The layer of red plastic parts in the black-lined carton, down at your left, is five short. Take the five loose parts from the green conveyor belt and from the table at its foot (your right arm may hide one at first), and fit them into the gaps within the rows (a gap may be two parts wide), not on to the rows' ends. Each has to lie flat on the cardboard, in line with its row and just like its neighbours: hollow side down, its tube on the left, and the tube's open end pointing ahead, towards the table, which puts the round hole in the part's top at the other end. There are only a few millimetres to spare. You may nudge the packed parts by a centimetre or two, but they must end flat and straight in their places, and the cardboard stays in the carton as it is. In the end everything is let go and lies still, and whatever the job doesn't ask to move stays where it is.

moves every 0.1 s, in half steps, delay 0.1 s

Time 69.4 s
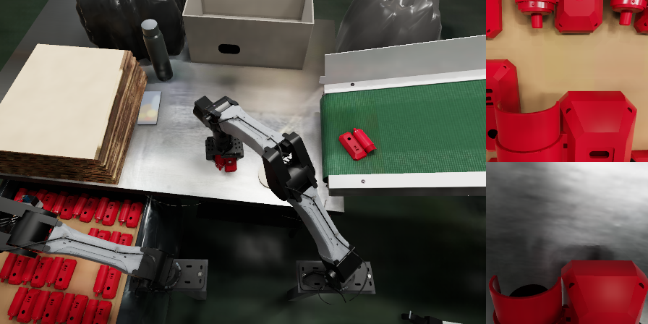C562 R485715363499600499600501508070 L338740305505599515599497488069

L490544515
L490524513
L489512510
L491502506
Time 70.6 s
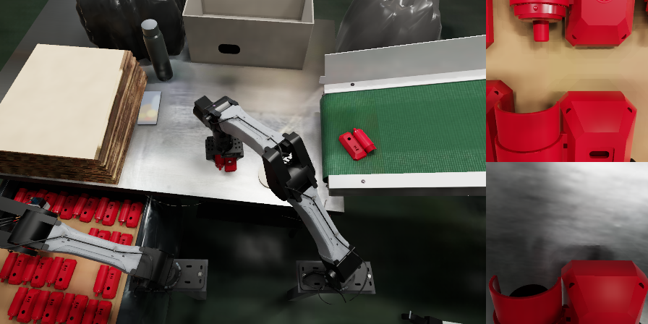C562 R485715363499600499600501508070 L336748307503599516599499489069

R501524498 L503520499
R504528498 L503514499
R504530498 L504516498
R501532498 L506520499
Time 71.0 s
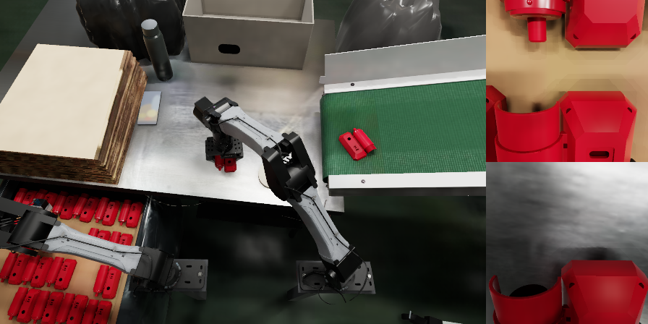C562 R485717363499600499600501508070 L336750307502599516599500489069

R502534497 L507522497
R501528498 L508520498
R502522497 L507514497
R501514498 L507508497
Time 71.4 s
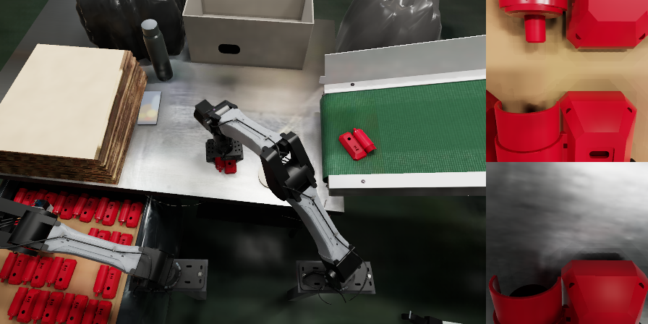C562 R485719363499600499600501508070 L336752307502599516599499489069

R504512498 L506506499
R505512496 L507506497
R505512496 L506506499
R502508497 L506506499
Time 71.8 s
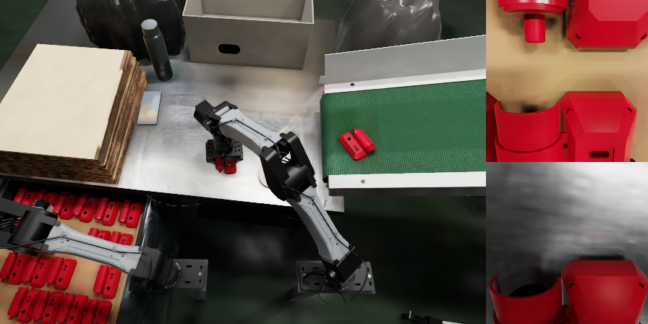C562 R485720363499600499600501508070 L336753307502599516599499489069

L507506497
L507506497
L506504499
L506504499
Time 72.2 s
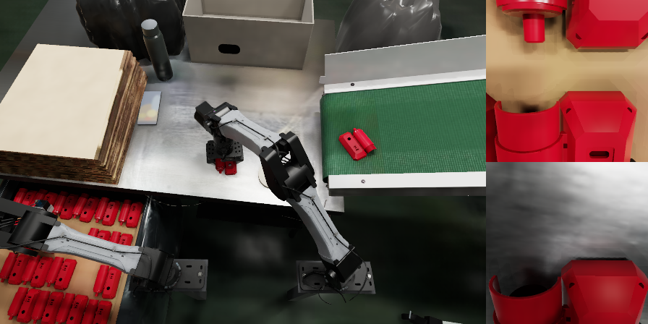C562 R485721363499600499600501508070 L336753307502599516599499489069

L506502499
L506502499
hold
L504502498
L504500498
L504498498
L504496498
R501500498500500500519 L504496498500500500514
R501500498500500500519 L504496498
R500500500500500500514 L503496499500500500496
